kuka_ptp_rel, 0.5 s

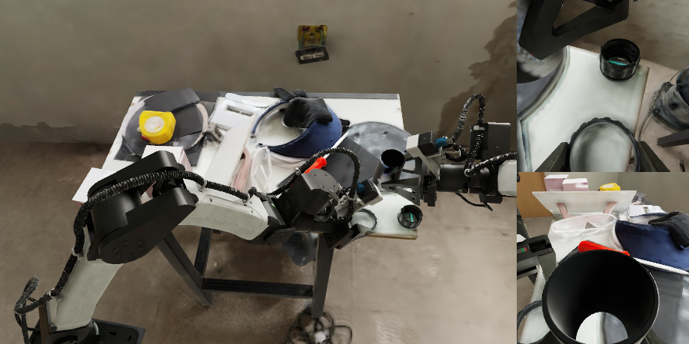R joints 3 119 63 0 -71 -55, 397 -176 77, 13 95 -27, 99 -13 1, 49. L joints -54 132 76 23 10 6, 317 -131 18, 35 -77 -54, -91 -41 0, 55. Camera -58 -43 710, 55 17 -82, 18 -98 -9

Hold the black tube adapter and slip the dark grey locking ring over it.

R: GRIP(38.6)
L: PTP_REL {A1 4.08, A2 -6.15, A3 8.25, A4 -15.91, A5 6.76, A6 5.07}
L: GRIP(50.2)
